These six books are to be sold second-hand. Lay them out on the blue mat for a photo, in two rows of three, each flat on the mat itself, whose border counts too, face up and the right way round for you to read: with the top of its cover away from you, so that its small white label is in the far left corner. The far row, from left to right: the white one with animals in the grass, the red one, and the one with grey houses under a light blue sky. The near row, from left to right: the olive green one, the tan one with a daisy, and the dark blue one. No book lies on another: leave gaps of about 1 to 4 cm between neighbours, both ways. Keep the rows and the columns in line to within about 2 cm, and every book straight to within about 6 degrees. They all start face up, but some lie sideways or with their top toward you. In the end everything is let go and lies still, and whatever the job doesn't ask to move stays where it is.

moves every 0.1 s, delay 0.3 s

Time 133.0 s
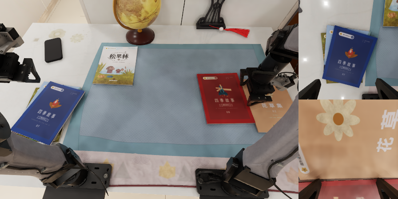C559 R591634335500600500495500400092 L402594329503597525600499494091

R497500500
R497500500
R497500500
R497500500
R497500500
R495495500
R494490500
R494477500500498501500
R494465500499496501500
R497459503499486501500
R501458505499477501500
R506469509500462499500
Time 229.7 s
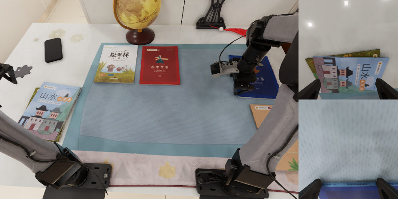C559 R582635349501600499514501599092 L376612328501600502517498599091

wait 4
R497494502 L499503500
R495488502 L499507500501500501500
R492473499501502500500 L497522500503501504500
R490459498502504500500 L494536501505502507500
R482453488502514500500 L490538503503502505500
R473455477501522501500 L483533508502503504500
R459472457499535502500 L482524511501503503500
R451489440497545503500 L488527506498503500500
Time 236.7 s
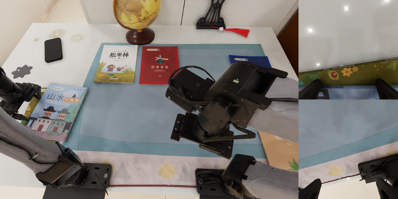C559 R529612284500600500593500463092 L385634325492600503520499598092

L536498492500496492500
L537498492500496492500
L538498492500496492500
L538498492500496492500
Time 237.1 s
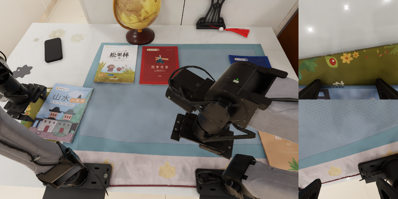C559 R529612284500600500593500463092 L391634324492600503520499598092

L538498491500496492500
L537498491500496492500
L537498491499496492500
L537499491499495492500
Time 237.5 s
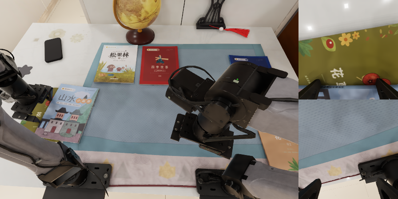C559 R529612284500600500593500463092 L397634323493600503519499598092

L538499490499495492500
L538499489499495492500
L538499489499495492500
L538499489499495492500
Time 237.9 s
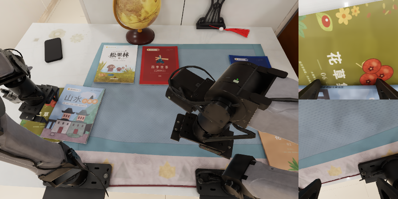C559 R529612284500600500593500463092 L403634323493600503518499598092

L538499488498495492500
L538499487499495491500
L537499487499494491500
L538499486498494491500
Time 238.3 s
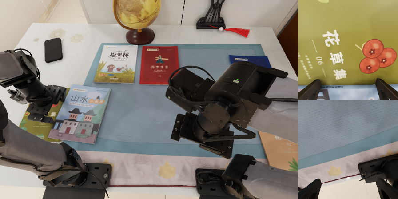C559 R529612284500600500593500463092 L411634322492600503517498598092

L538499486497494491500
L538499486497494491500
L537500484497494492500
L537499484497494492500
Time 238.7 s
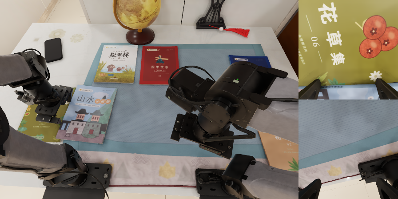C559 R529612284500600500593500463092 L417634322493600504516497599092

L536499484497494492500
L534498484497493492500
L531496486498493493500
L532497486497493493500
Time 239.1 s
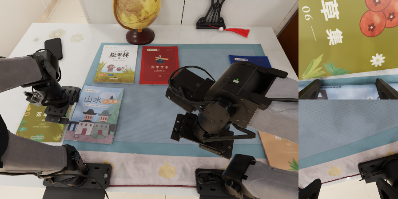C559 R529612284500600500593500463092 L425635320494600504514497599092

L532498486497493494500
L532498485497494494500
L532499484497493493500
L532499484497493493500
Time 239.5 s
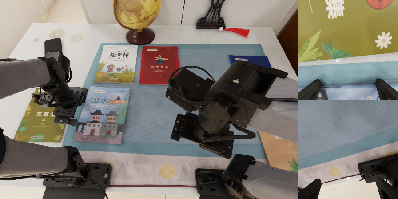C559 R529612284500600500593500463092 L432634320494600504512496599092

L531500484497492493500
L531500485497493493500
L531500485497492493500
L530500485497492493500
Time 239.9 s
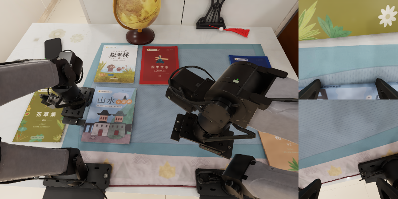C559 R529612284500600500593500463092 L439634319494600505511496599092

L531500486497492493500
L530500486497492493500
L529500487496492493500
L524500488496493493500
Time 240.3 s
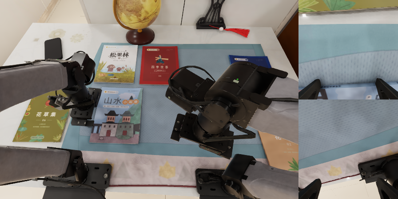C559 R529612284500600500593500463092 L446634318494600505508495600092

L521500489496493493500
L518500490497494494500
L518500491497495495500
L518500491497496495500
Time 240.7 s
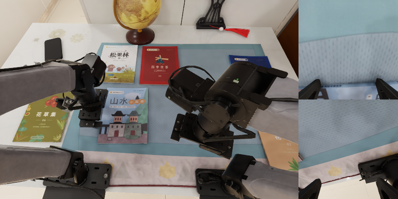C559 R529612284500600500593500463092 L451634317496600505505495600092

L514500492497496495500
L514500493497496495500
L515500493496496495500
L515500493496496495500
